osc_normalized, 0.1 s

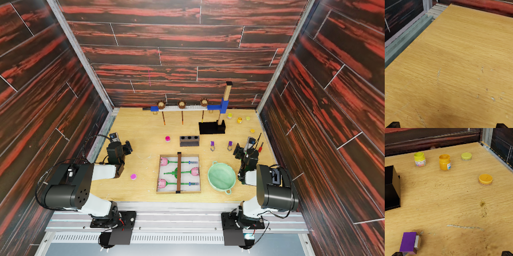R 369 -370 96, 93 -19 -32, -22 -97 -6, 74. L 377 360 89, 85 33 -40, 37 -93 2, 73. Camera -112 -47 859, 63 -2 -78, 0 -100 2

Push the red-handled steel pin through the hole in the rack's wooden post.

[0.001, -0.032, -0.004, 0.006, 0.029, -0.027, -0.25, 0.027, -0.030, 0.028, -0.067, -0.033, 0.000, -0.59]
